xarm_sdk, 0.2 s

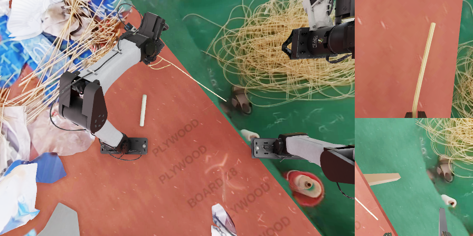R 266 -249 307, 37 22 -90, 10 -98 -20, 41. L 387 191 83, 42 14 -90, 67 -71 20, 6. Camera -5 -6 844, 15 11 -98, 2 -99 -11
right.set_servo_cartesian([265.8, -248.6, 307.2, -167.8, -22.5, 1.3])
right.set_gripper_position(374)
left.set_servo_cartesian([387.4, 191.3, 83.0, 167.3, -23.1, 48.4])
left.set_gripper_position(55)

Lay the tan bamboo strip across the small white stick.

right.set_servo_cartesian([262.4, -201.5, 313.1, -158.4, -19.2, -0.6])
right.set_gripper_position(367)
left.set_servo_cartesian([376.8, 196.9, 106.8, 158.5, -21.4, 50.6])
left.set_gripper_position(0)
